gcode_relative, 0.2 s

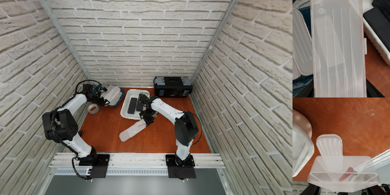R 241 -48 127, -22 26 -94, -83 -56 4, 68. L 443 314 143, 48 -33 -81, -59 -81 -2, 79. Camera -47 -57 800, 63 0 -78, 0 -100 1

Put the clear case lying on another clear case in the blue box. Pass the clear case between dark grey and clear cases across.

T1 G91 G1 X0.5 Y0.1 Z-0.5 A0.1 B0.0 C-0.1 S44.6
T2 G91 G1 X37.0 Y21.1 Z-14.2 A-0.3 B-2.3 C5.7 S52.5
